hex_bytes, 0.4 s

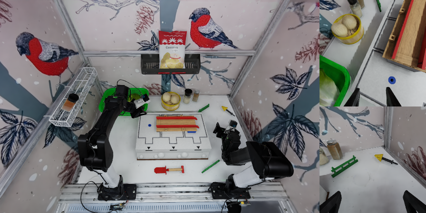R 433 762 473, 27 19 94, 96 6 -29, 93. L -101 650 515, 61 72 35, 39 11 -91, 36. Camera 878, 0 76 65, 100 0 0

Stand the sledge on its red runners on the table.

800800800800800800000A6D7D1A1660C7ADA22AC5
